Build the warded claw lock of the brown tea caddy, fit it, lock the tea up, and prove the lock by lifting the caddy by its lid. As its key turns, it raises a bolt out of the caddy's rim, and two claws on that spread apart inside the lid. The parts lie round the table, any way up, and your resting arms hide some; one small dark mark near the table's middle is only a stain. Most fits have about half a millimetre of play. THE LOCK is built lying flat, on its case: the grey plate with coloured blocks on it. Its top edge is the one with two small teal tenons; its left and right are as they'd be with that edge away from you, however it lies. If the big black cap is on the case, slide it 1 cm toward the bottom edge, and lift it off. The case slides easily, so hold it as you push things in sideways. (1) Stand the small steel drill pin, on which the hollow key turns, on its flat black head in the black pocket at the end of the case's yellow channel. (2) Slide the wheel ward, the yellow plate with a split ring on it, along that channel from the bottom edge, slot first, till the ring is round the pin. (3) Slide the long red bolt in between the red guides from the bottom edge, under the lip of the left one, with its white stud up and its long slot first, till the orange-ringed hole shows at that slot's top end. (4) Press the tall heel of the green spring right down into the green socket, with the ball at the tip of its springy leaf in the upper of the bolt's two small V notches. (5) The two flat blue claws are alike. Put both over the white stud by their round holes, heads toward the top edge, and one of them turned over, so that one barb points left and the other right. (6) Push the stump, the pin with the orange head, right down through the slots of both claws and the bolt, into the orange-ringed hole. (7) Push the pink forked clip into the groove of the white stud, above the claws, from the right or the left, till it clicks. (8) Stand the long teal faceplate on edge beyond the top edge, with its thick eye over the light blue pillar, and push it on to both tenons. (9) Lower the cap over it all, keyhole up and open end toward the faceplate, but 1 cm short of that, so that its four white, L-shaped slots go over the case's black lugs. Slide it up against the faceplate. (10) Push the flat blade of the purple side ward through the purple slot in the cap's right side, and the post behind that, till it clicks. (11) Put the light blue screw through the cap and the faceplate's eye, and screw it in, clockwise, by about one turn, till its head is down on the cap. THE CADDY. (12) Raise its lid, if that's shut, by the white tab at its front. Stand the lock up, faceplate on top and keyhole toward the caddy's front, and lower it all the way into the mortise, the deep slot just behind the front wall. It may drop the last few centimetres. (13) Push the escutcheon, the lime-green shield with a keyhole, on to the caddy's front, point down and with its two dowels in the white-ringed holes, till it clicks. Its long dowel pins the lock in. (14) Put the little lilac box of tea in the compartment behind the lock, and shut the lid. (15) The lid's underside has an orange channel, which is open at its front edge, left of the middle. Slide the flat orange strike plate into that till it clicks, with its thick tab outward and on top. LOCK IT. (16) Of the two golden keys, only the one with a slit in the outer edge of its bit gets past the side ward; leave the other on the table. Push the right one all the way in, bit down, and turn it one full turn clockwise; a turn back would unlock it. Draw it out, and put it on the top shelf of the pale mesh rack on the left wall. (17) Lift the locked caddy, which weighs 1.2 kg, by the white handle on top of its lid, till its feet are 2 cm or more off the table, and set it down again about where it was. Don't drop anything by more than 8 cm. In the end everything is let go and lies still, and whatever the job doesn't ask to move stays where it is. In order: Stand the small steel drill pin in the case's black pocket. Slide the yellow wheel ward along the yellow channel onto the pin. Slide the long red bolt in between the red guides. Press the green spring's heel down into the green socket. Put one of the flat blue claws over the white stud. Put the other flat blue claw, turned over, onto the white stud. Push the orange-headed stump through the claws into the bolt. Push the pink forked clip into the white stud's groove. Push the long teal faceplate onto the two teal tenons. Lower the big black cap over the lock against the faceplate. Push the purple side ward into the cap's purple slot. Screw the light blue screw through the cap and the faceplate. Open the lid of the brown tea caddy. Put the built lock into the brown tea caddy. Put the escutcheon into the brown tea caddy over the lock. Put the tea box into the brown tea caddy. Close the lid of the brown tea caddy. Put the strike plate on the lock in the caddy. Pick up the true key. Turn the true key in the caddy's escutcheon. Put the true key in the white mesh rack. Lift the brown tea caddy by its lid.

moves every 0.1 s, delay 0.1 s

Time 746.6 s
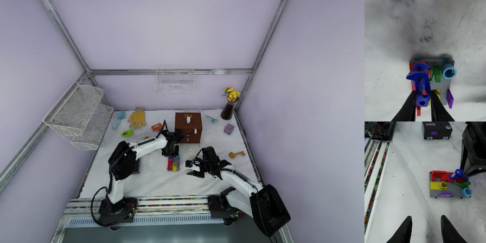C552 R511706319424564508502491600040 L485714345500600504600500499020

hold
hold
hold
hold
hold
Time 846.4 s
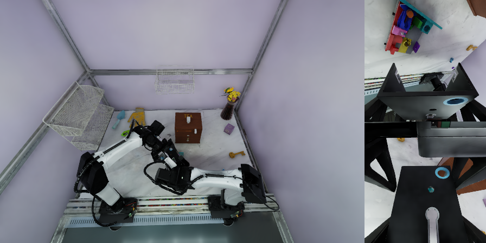C552 R492685323488564576576457549087 L485687333555583486575459551095

L494492503
L484476505501501500500
L474462508
R498500500 L478460510507514496500
R498500501 L487466507511526494500
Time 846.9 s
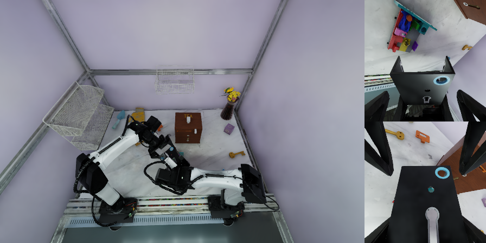C552 R492685323489565575575456549087 L480675338556582490574455549095

R498500500 L497483503513537493494
R498500500 L503499504514541492494
R497500500 L505512507514542492488
R498500500 L505514508516542490488
R498500499 L507513511519542487488
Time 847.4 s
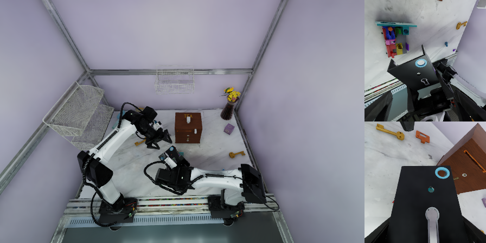C552 R492685323488565575575456549087 L480668340558579483581442507083

L507513512520541485488
R498498498499505505500 L508518513521541483488
R498496496499510509500 L509522514521540482488
R496499495499518516500 L510527515522540481488
R496499494500524520500 L510530516523539480488
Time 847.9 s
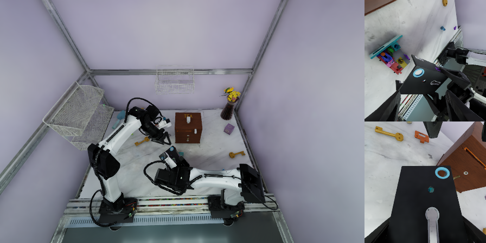C552 R491686322489565575580461546087 L482671344561575474561435455060

R498508496501529524500 L510534517524538478488
R500516497503532525500 L511537518525537476488
R502530498505531526500 L512543518526536475488
R502539498506531526500 L512550517526535475488
R503538500506523520500 L511556517526534475488
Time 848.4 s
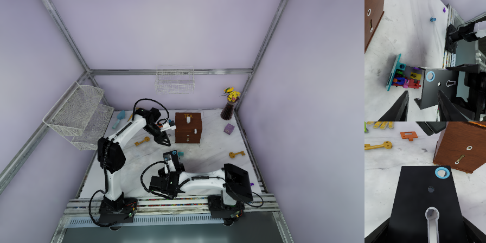C552 R489694320496564577598486516087 L485680348565569468518445418038

R503534501506515513500 L511559518527533473488
R503522503505508508500 L511564519527532472488
R502514503505504505500 L511568518528531472488
R502507502505502502500 L512571514526528473488
R503504502505501500500 L514573509524525475491
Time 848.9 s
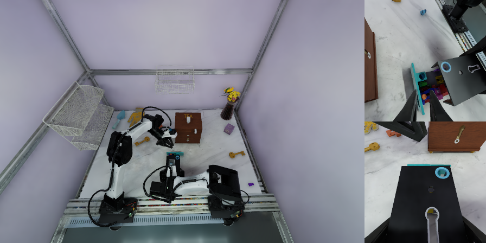C552 R489707319499563578600500501087 L488700354569562462471476407015

R504501502504501498500 L513561503516517481493
R506500502504501497500 L513550499509510487500
R506499501504501497500 L509537497504505492500
R507499501504500496500 L507531497501502494505
R507498501504500496500 L505529495498502496505
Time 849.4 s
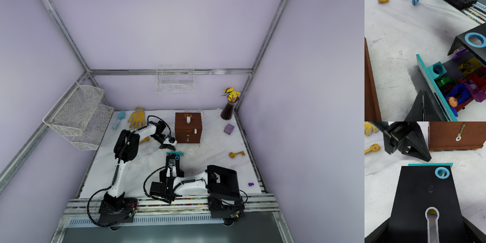C552 R488709320498563578600503499087 L491717356572559462454500411001

R507498501504500496500 L503530494496501497500
R506499501503500496500 L502527492495501498500
R505500501502500497500 L502524492495501498500
R504500501 L501523491495501499500
R503501500 L499524490495501500500
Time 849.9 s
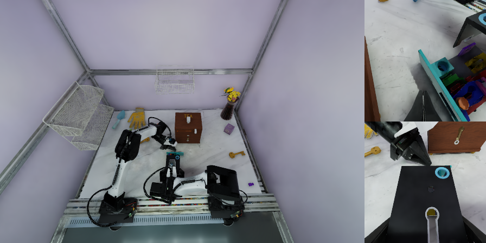C552 R489708320499560580600502499087 L491720357573558463453503412001

L498527489494501501500
L496530488494501503500
L494534488494501505500
L492538488495502507500
L490542487495502509500
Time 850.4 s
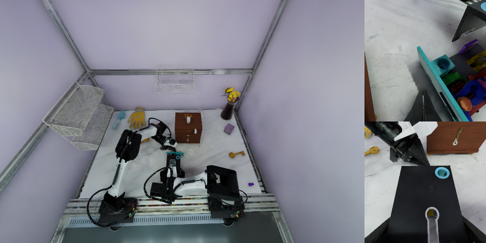C552 R489708320500560580600501499087 L491722357572559463453502412001

L488545486495502510500
L490539487496502508500
L490539487496502508500
L490539487496502508500
L490538487495502508500
L490539487495502508500
L490538487496502508500
L490538487496502508500
L490538487495502508500
R501500502 L492528490496501506500
R501500505500500501500 L494518493497501504500
R501501505 L493519494498501505500
R501500507500500503500 L495512496498500503500
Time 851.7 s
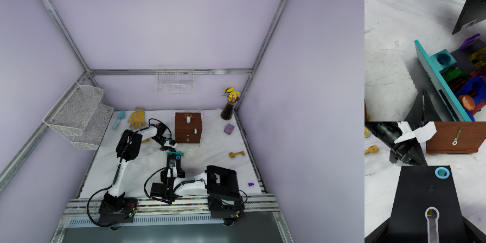C552 R490709320501560580600499500087 L490724357570560463453501412001

R499498508500501505500 L496506498499500502500
R499497510500501506500 L497501500500500501500
R497495509500501506500 L498500500
R497494510500500508500 L498498499
R496493511500500509500 L499496498
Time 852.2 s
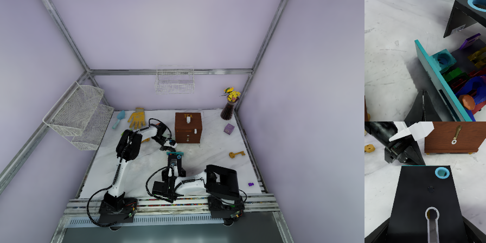C552 R491711322501559581600500499087 L490724357570561463453501412001

R496492510500500509500 L499496497
R494491510499500510500 L500497496
R493491510499500511500 L500498495
R494492510499500510500 L500499494
R494492509499500510500 L499501493
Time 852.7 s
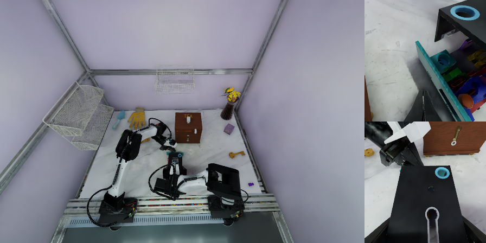C552 R492711326499559581600504498087 L490723357570561464453502412001

R493492508499499510500 L499503490
R493492505498499509500 L499504491
R492491504498499508500 L500504493
R491491503499499508500 L501504495
R492491502499499507500 L500504495
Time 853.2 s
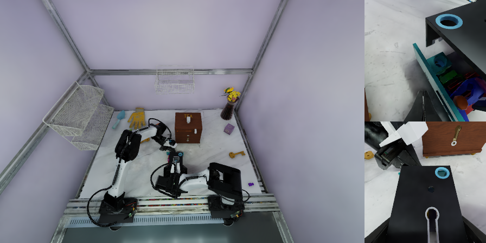C552 R493711327498559581600506498087 L490723356570561463453501412001

R493491502499500507500 L500504495
R494491502499500507500 L500504495
R494492502499500506500 L500503496
R495495502499500504500 L500501498
R497498501
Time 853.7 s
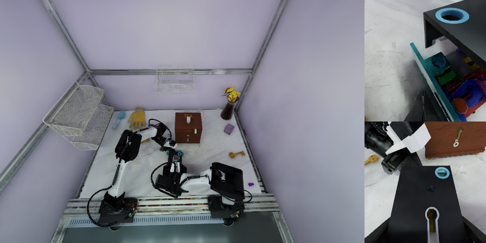C552 R491709327495559581599511498087 L490724355570561463453500412001

hold
hold
hold
hold
hold
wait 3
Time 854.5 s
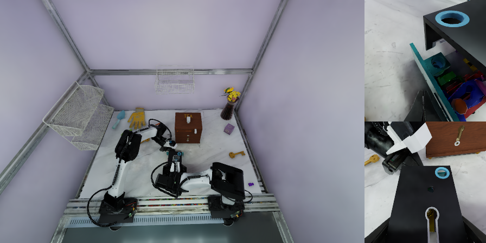C552 R491709327494560580599512499087 L490724355570561463453500412001

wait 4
R501504500
R500506500
R499509500
R499511500500500500500
R497512499
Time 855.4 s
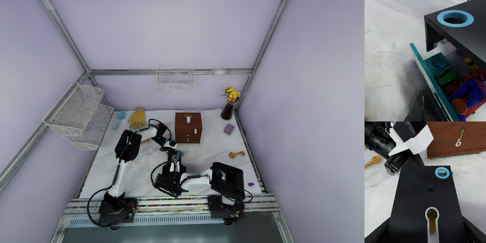C552 R490709328493559580599514499087 L490724355570561463453500412001

R497512499
R496512499500500497500
R495510498500500496500
R494510498500500494500
R497511499500501492500
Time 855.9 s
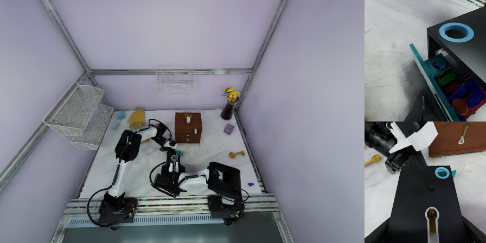C552 R488711328494559580599512498087 L490724355570561463453500412001

R499513499500501491500
R501514498500500490500
R502517497499500491500
R502519496499500492500
R504520495499500493500
